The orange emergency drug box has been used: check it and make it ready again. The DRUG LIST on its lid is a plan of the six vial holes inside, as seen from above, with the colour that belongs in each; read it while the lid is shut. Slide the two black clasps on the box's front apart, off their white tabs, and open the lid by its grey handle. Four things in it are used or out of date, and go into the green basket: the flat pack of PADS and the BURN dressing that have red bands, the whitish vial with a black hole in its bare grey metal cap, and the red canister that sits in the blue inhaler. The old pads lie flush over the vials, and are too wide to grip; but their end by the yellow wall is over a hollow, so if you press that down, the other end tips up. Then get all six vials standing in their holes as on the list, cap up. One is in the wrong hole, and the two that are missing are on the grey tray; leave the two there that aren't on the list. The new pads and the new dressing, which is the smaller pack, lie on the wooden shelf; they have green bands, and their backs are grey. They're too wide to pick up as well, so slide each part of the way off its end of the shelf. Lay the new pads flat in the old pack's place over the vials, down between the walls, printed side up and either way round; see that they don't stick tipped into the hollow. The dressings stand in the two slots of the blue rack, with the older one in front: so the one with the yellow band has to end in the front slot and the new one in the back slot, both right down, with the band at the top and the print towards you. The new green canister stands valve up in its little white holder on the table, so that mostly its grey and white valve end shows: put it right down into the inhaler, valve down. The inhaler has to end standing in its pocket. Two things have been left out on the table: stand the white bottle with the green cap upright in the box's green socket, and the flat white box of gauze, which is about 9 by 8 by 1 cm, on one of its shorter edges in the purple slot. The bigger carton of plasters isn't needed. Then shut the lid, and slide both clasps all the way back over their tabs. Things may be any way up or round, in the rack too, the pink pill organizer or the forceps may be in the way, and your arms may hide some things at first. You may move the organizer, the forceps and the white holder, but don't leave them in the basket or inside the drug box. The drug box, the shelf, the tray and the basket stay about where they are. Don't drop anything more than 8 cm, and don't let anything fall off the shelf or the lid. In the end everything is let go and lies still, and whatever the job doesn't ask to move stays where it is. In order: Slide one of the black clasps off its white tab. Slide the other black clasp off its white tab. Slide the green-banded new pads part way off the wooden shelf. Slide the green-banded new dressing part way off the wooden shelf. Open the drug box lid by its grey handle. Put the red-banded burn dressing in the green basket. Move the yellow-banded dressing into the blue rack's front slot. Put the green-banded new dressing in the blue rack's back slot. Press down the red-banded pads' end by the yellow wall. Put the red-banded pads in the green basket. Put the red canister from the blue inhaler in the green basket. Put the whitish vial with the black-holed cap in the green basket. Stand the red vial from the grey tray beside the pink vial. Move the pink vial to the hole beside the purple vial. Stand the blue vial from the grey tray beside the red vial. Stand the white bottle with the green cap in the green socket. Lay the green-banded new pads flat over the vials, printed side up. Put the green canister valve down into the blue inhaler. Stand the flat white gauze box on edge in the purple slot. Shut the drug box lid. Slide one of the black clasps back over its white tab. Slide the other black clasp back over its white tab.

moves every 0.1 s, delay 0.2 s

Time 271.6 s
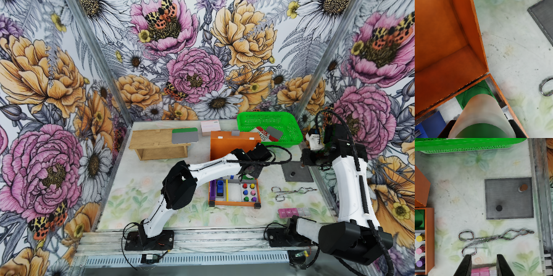C550 R606660355502589546600500494025 L555688362532584544584496445049

L500509505
L499508504
L500505503
L500502501
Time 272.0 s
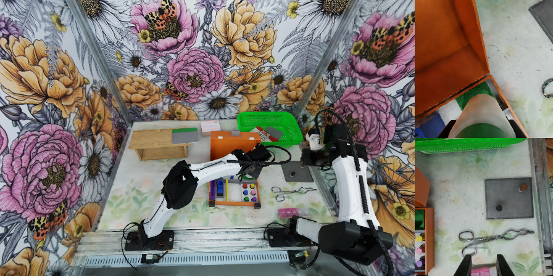C550 R606660355502589546600500494025 L555690363532584544584497445049

hold
hold
hold
hold
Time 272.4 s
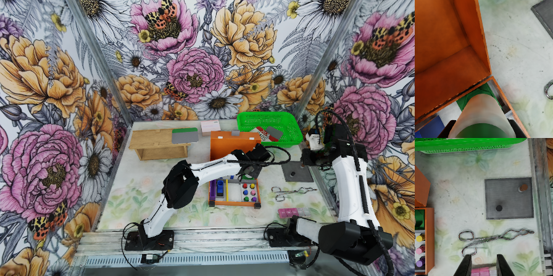C550 R606660355502589546600500494025 L555690363532583545584497445049

L498504500499500501490
L497508501499499502490
L497508501
L497510501
L498511501499499502490
L498509502
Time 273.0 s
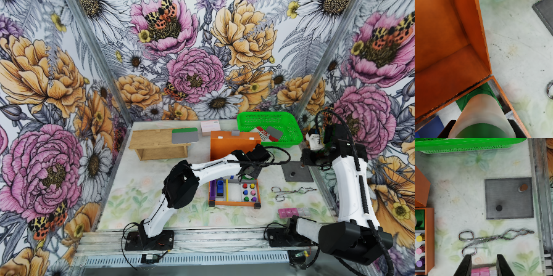C550 R606660355502589546600500494025 L554692363532584544584497445049

L500509502499499502490
L500508502
L500509502
L500504502
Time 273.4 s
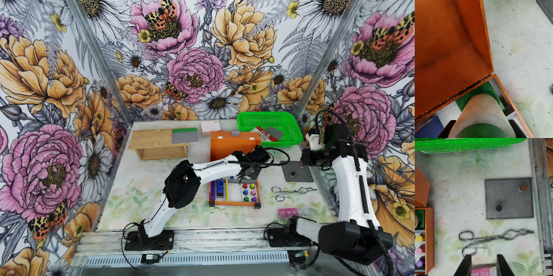C550 R606660355502589546600500494025 L554695363530585543584498445049

hold
L500498501
L500498501
L500498501
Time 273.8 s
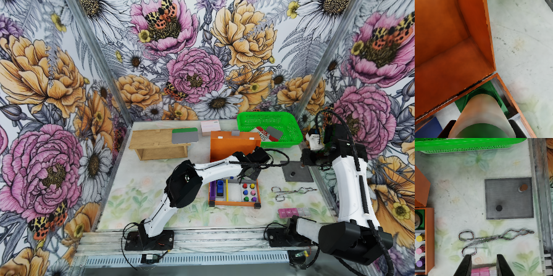C550 R606660355502589546600500494025 L554696364529585543584499446049

L500498501
L500498501
L500498501
L500498501
L501498500
L501498500
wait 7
L499501500
L499502500
L499502500500500501490
L499503500
L499504500
L500505500499500502490
L500507500
L500508500
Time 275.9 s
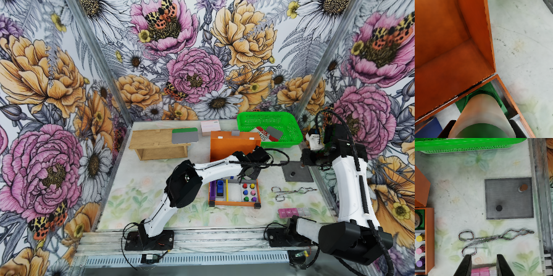C550 R606660355502589546600500494025 L554696364529585543584499446049

L499509500
L499509500499500502490
L500512500
L501514500
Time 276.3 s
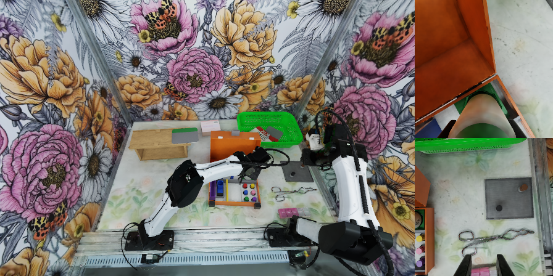C550 R606660355502589546600500494025 L555697364529586543584499446049

L500514501
L501511501
L502508501500500499490
L501510500
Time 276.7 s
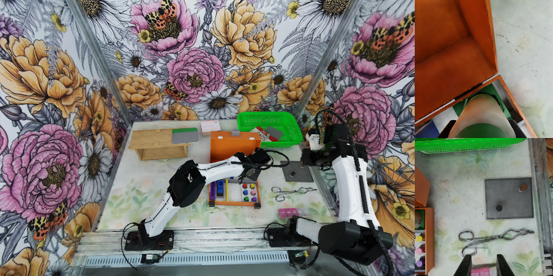C550 R606660355502589546600500494025 L555701364527587542584500446049

L500512500
L498514500
L498512499
L499509500
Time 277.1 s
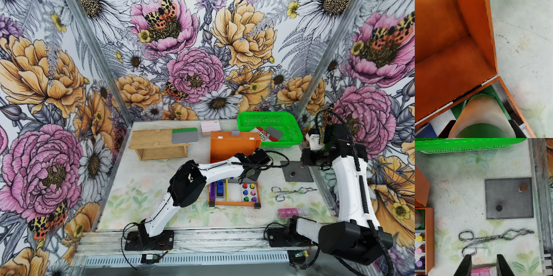C550 R606660355502589546600500494025 L555702364527586542584500446049

L499507500
L499507500
L498507500
L498507499
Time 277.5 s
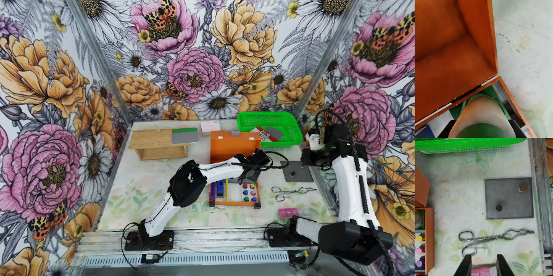C550 R606660355502589546600500494025 L555703364528586543584500446049

L498506500
L499503500
L499502500
L499502499
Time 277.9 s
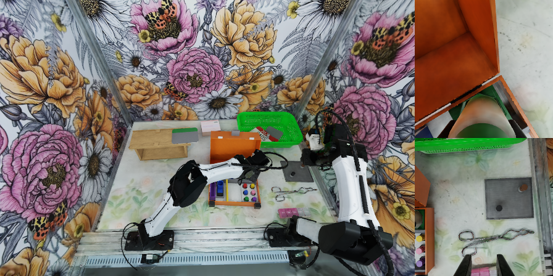C550 R606660355502589546600500494025 L555704364528586543584500446049

L498503499
L498503499499501502518
L497503498499501502518
L492493492499500502516
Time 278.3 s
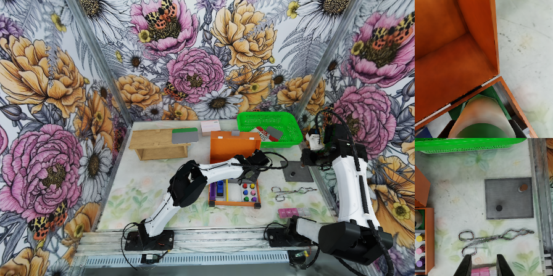C550 R606660355502589546600500494025 L555704364528586543584500446049

L488482486498500503500
L486468482
L487452479
L490438479502499496500
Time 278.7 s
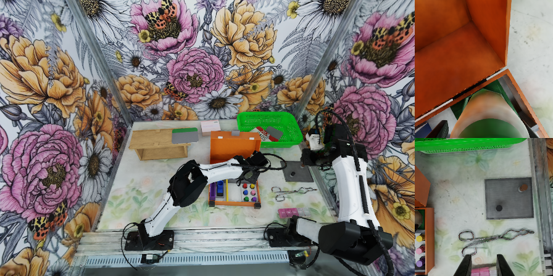C550 R606660355502589546600500494025 L552706363524588540584502446065

L493434477503498494500
L494437478504493489500
L492442480505489485500
L482449489506486482500
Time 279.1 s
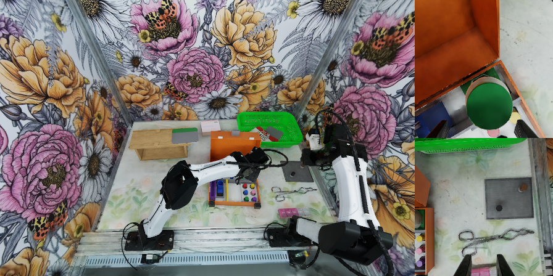C550 R606660355502589546600500494025 L550690358529586542585496448065

L477451498507484478500
L471455507508483476500
L469456513509483475500
L479463515508486480500
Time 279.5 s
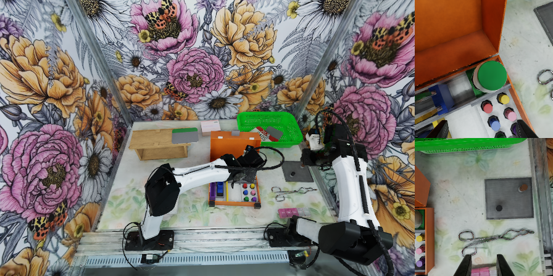C550 R606660355502589546600500494025 L542682353535580548590485459065

L479465519509487480500
L477468519509487479500
L476474514507489483500
L473470518508488481500
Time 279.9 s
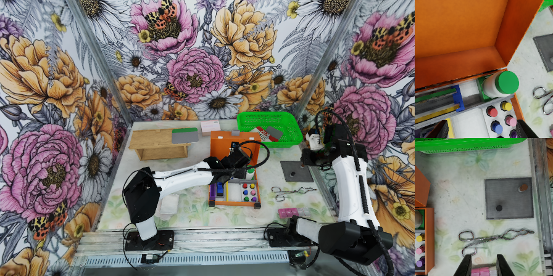C550 R606660355502589546600500494025 L533678357541571557591472470065

L474468520509487478500
L476473516508489481500
L475474518508489481500
L475473519509489479500
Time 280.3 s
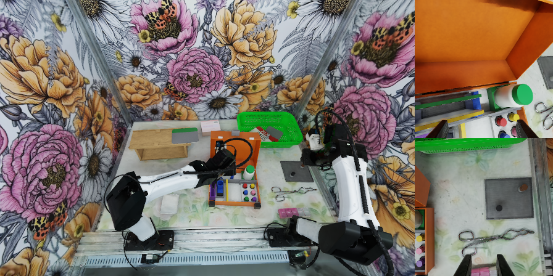C550 R606660355502589546600500494025 L521677362542564565590461481065

L479476516508491482500
L477477517508490480500
L478475519510489477500
L482477514508491481500
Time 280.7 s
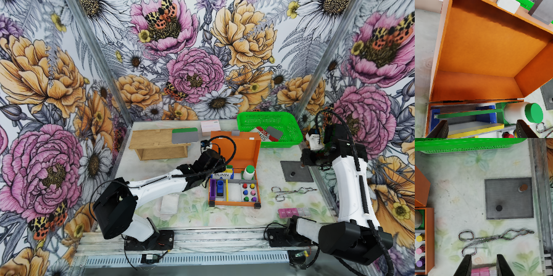C550 R606660355502589546600500494025 L512676367541555573586450489065

L481477516509490480500
L481475518510490478500
L474480520511487475500
L473481522511486474500
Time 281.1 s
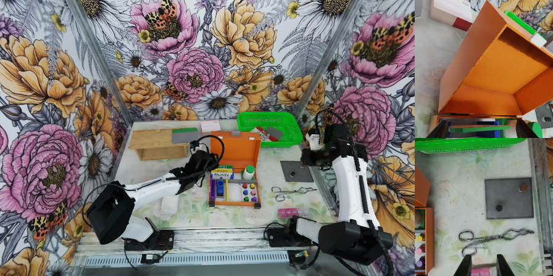C550 R606660355502589546600500494025 L503677371539546580578437497065

L478479521512486473500
L481477522513486472500
L484482522512485473500
L484487521512484474500
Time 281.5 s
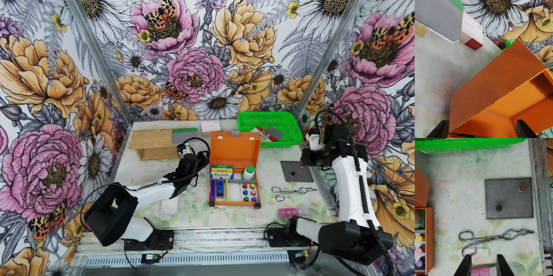C550 R606660355502589546600500494025 L493679377534533588563423505065

L485487520512483473500
L485487519512482473500
L488486518512481473500
L490487517512481473500
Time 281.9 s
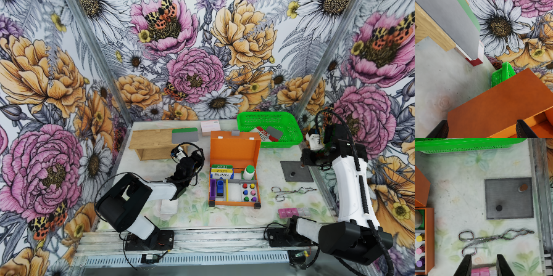C550 R606660355502589546600500494025 L488684382525523594546412510065

L493491515512481473500
L496493513512481474500
L503492513512483474500
L508488513512484475500
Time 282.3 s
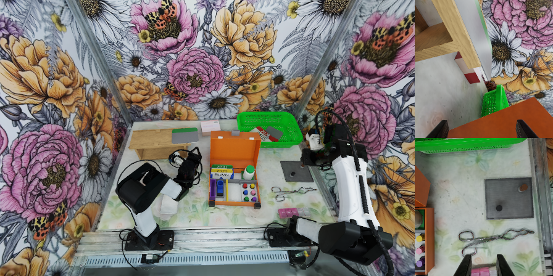C550 R606660355502589546600500494025 L484689386510515598526404512065

L507483511511487479500
L505483511509491485500
L502485511506495490500
L503488512504497494500
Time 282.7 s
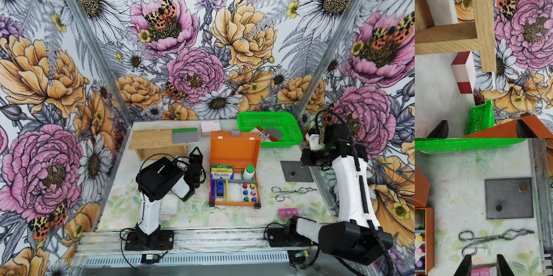C550 R606660355502589546600500494025 L485690389499507600507400507065

L505491511503499496500
L505494512502499498500
L504496513
L504496511
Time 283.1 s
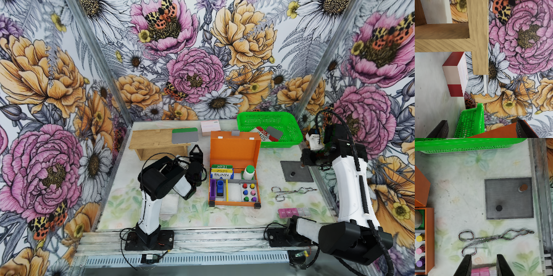C550 R606660355502589546600500494025 L486688392498504600503400504065

L505496508
L505497506
L506497505
L505497504
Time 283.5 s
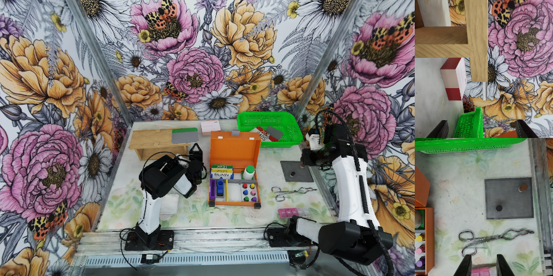C550 R606660355502589546600500494025 L485688393497504600502400504065

L505497504
L504498503
L503500502
L502501501
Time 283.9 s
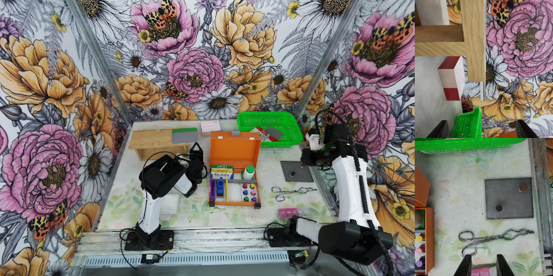C550 R606660355502589546600500494025 L486687394497503600502400503065

L502501500
hold
hold
hold
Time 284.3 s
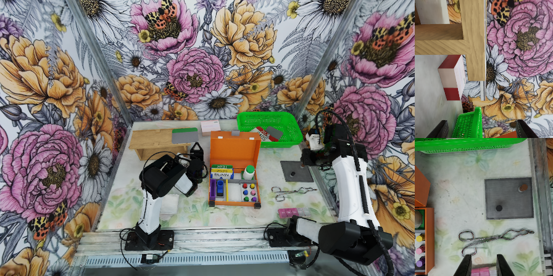C550 R606660355502589546600500494025 L487688395497504600502400504065

L500500503500500500476
L499501505500499501476
L499501506500499501487
L497502507
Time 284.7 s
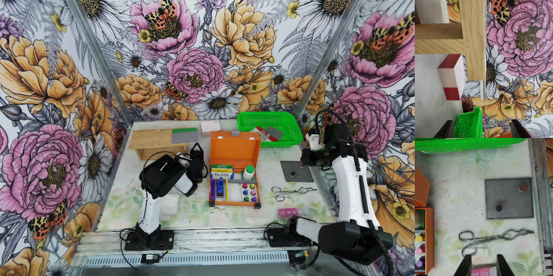C550 R606660355502589546600500494025 L487687395497503600502400503042

L495501508499498501500
L495501508
L496500508
L497501508500498501500
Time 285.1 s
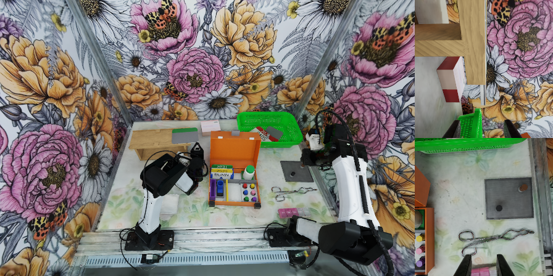C550 R606660355502589546600500494025 L486687397496503600502400504042

L497502507
L497502508500498500500
L496501508
L496500508501498500500
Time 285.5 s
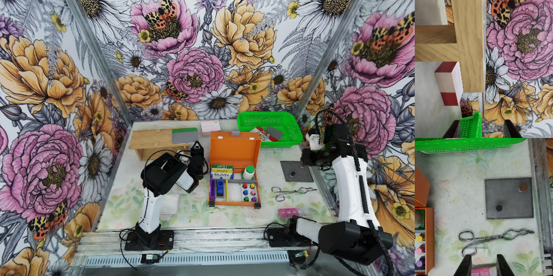C550 R606660355502589546600500494025 L486688399495503600502400504042

L496500508
L497501508501498500500
L497499508
L497498508501498499500
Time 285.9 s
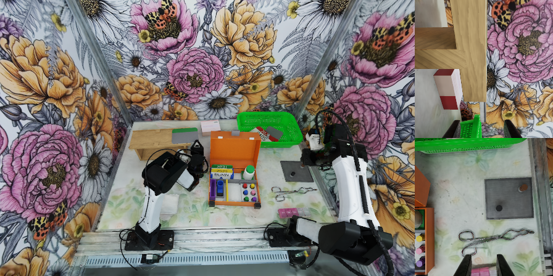C550 R606660355502589546600500494025 L486688402494503600502400503042

L496499508501497499500
L496500508
L496502508
L495502508501497500500
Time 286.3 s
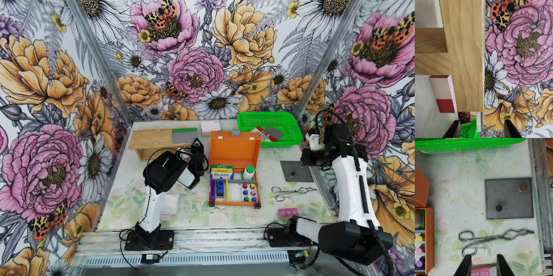C550 R606660355502589546600500494025 L486687405493502600501400502042

L495501507
L495501505
L495498502
L496497502
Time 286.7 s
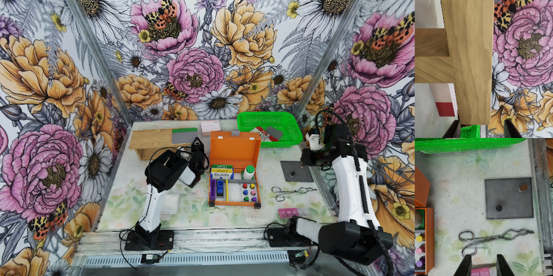C550 R606660355502589546600500494025 L486688406492502600501400502042

L496497501
L496497501
L496498501
L497498500
L498498500
hold
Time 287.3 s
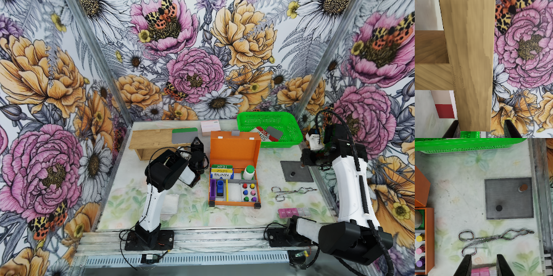C550 R606660355502589546600500494025 L485688407491502600501400502042

hold
hold
hold
hold
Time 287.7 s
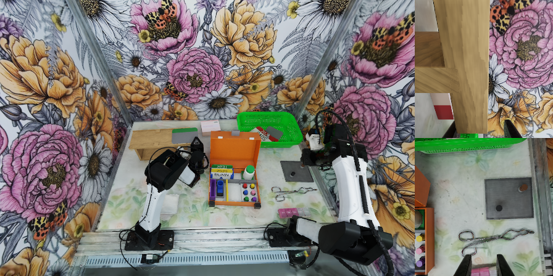C550 R606660355502589546600500494025 L485688407491501600501400501042

hold
L500501500500500500460
L500501500500500500460
L500501500500500500479
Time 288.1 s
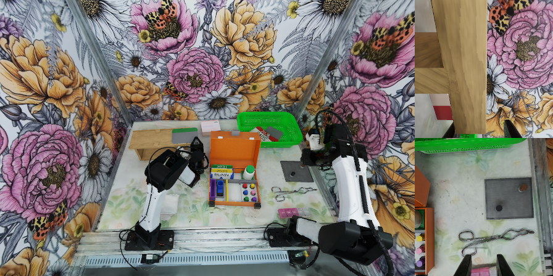C550 R606660355502589546600500494025 L485687407490501600501400501021

hold
hold
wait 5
R489497506506494499520 L502491500498500501496
R478494512511488498520 L504482500497500502496
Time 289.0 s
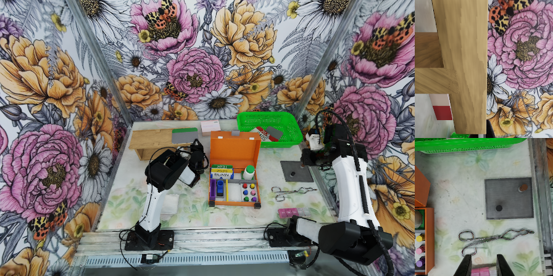C550 R606660355502589546600500494025 L485687407490500600500400500004

R468491517516482497512 L506473500496500502496
R464486521519479498500 L507464500496501502496
R464485522519479498500 L509459498495503501496
R464486523519479498500 L511458496494505499496
